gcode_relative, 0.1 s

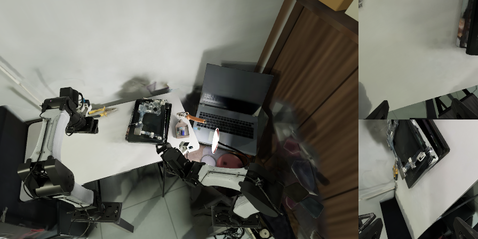R 239 33 121, 64 57 -52, -38 -35 -86, 91. L 299 369 197, 20 3 -98, 1 -100 -3, 79. Camera -143 -48 948, 57 1 -82, 3 -100 1

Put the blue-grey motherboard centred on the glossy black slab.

T1 G91 G1 X0.0 Y0.0 Z0.0 A0.0 B0.0 C0.0 S90.5
T2 G91 G1 X0.3 Y0.2 Z0.1 A0.2 B-0.1 C0.0 S79.4
